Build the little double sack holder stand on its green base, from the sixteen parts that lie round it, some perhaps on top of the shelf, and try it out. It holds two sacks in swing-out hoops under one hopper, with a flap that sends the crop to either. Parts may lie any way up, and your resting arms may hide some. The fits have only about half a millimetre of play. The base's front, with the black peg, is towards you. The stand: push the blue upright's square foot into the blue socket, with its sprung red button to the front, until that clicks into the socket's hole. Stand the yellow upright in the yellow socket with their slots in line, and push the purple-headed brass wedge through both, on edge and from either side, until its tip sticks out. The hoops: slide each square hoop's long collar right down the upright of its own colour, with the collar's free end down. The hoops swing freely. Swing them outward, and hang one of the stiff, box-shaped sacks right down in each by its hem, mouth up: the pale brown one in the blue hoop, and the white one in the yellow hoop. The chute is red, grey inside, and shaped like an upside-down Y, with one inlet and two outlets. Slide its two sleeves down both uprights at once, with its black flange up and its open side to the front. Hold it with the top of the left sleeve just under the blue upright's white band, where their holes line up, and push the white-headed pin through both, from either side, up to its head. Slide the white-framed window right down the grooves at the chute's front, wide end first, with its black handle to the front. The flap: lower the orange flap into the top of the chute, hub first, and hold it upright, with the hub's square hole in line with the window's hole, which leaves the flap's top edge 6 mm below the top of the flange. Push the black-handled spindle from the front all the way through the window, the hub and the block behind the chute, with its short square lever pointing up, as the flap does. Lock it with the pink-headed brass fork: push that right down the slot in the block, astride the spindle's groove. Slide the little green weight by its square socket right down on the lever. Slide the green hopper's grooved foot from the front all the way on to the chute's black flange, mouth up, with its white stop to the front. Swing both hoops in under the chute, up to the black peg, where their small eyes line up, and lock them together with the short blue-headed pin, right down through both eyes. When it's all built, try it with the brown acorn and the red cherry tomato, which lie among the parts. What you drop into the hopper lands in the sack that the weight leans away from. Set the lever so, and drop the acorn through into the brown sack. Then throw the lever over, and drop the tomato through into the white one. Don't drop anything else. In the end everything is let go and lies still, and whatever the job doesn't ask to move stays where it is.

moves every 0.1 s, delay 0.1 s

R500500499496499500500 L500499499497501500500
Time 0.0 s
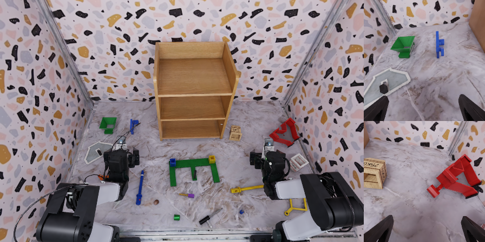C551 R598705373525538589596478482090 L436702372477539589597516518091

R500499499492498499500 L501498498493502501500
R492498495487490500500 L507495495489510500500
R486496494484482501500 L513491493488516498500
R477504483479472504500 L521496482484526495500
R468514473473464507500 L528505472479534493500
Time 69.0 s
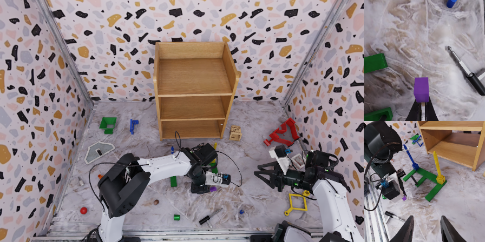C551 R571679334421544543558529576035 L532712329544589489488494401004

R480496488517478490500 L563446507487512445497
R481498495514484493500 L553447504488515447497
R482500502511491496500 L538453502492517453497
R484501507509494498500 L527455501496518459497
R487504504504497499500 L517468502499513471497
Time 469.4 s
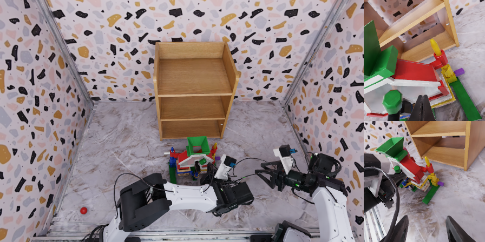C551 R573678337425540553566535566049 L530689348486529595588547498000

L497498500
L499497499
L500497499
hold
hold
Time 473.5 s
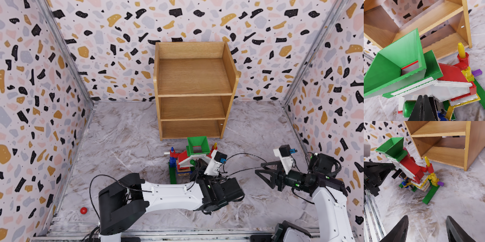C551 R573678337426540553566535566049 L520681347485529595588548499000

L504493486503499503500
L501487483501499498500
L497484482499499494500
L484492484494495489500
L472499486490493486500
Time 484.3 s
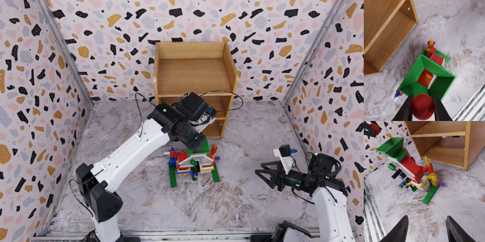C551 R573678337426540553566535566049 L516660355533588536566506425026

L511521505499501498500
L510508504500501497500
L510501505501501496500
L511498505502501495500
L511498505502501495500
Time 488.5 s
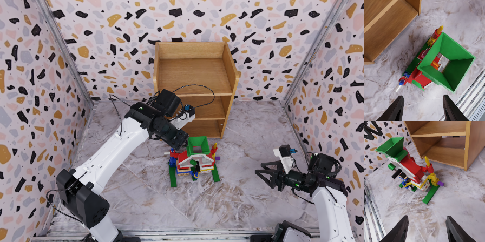C551 R573678337426540553566535566049 L499661355543586526570486430050

L450486458498497460500
L456488455504497457500
L462498462517498461500
L466503472528499467500
L469512488537500480500
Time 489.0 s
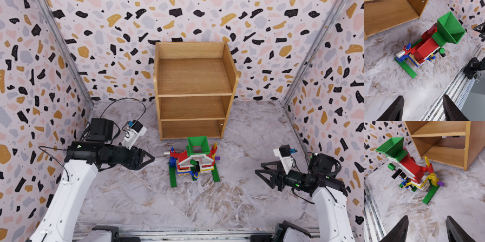C551 R573678337426540553566535566049 L472665339570562536569455444050

L468517500541499490500
L476522501529498496500
L483524498516497499500
L494510498509500499500
L500500499507501499500
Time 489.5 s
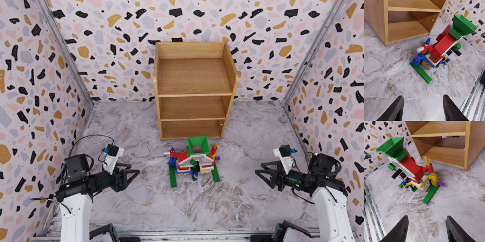C551 R573678337426540553566535566049 L459679336570543557571462441050

L502493500507502499500
L503492500506502498500
L503493500504502498500
L503494499504502498500
L502495499503502498500
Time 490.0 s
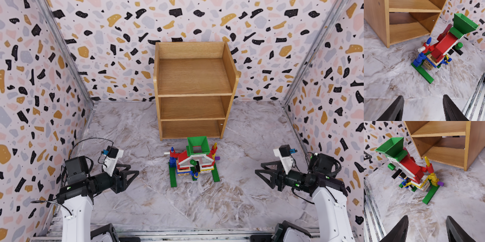C551 R573678337426540553566535566049 L459679336570541558571465440050

L501497499
hold
hold
hold
hold
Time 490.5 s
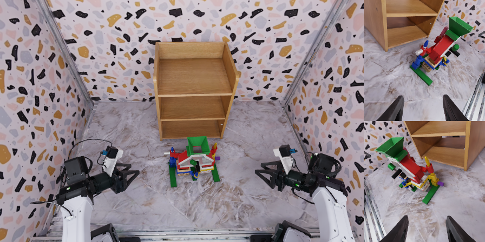C551 R573678337426540553566535566049 L459677335571538559570466437050

hold
hold
hold
hold
hold
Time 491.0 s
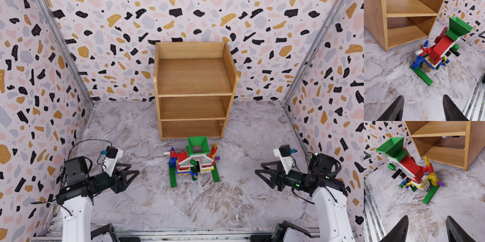C551 R573678337426540553566535566049 L459677335571538559570466437050

hold
hold
hold
hold
hold
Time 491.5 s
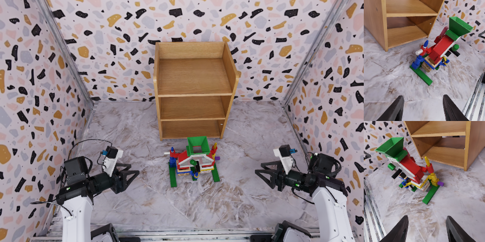C551 R573678337426540553566535566049 L459677335571538558570465437050

hold
hold
hold
hold
hold
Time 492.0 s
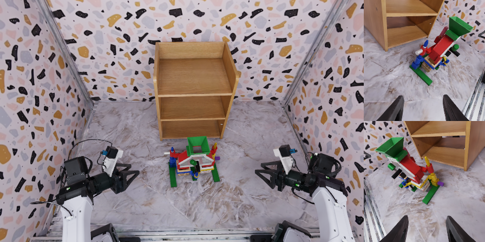C551 R573678337426540553566535566049 L459677335571538558570465437050

done
